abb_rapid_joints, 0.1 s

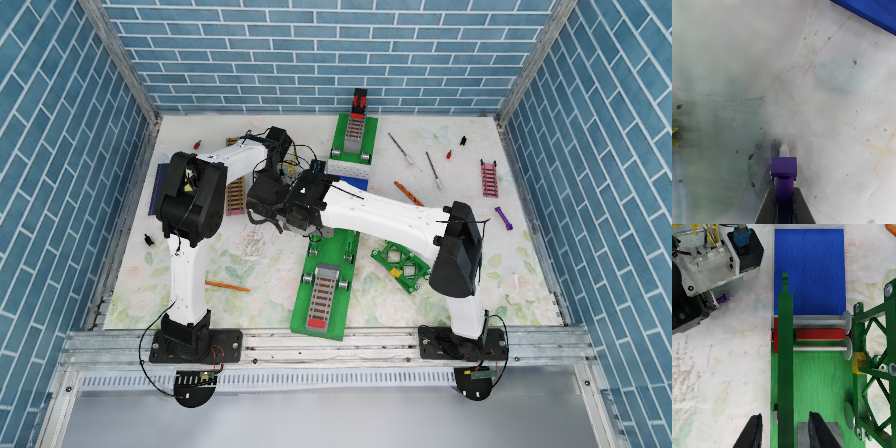R joints 66 114 108 -75 31 75, 242 37 189, 51 -8 -86, -18 -98 -1, 30. L joints -21 124 89 -51 7 55, 386 136 19, 3 -14 -99, -97 -23 0, 9. Camera -171 13 890, 49 -3 -87, -1 -100 2
T_ROB_R: MoveAbsJ [66.5,113.6,107.8,-75.4,31.1,74.6], vmax, fine, tool0;
T_ROB_R: g_MoveTo 29.8;
T_ROB_L: MoveAbsJ [-20.8,124.5,89.3,-50.6,6.7,55.3], vmax, fine, tool0;
T_ROB_L: g_MoveTo 9.3;

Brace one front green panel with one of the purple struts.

T_ROB_R: MoveAbsJ [67.5,114.0,110.2,-78.8,31.8,76.1], vmax, fine, tool0;
T_ROB_R: g_MoveTo 30.3;
T_ROB_L: g_MoveTo 0.0;
